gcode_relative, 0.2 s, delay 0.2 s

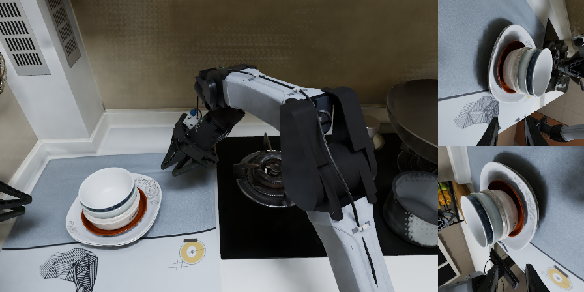R 385 89 119, -22 71 -67, 11 -66 -74, 30. L 289 358 128, 40 -67 -63, 18 -61 77, 29. Camera -64 -11 569, 75 0 -66, -2 -100 -2

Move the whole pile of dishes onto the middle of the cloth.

T1 G91 G1 X0.2 Y0.1 Z-0.3 A-0.1 B-0.2 C0.0 S30.0
T2 G91 G1 X-0.7 Y0.0 Z0.0 A0.0 B-0.2 C-0.1 S29.8
